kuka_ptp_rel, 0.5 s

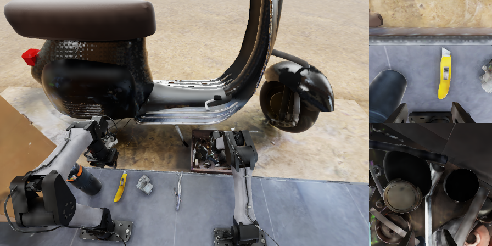R joints 9 138 77 -21 21 67, 416 -259 38, 17 -33 -93, -87 -50 2, 32. L joints 7 82 67 -77 1 7, 226 300 289, -5 -1 -100, 0 -100 1, 52. Camera -87 -55 974, 65 4 -76, 6 -100 0

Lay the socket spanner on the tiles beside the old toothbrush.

R: PTP_REL {A1 0.05, A2 2.17, A3 0.42, A4 1.68, A5 -0.01, A6 0.03}
R: GRIP(31.5)
L: GRIP(51.9)
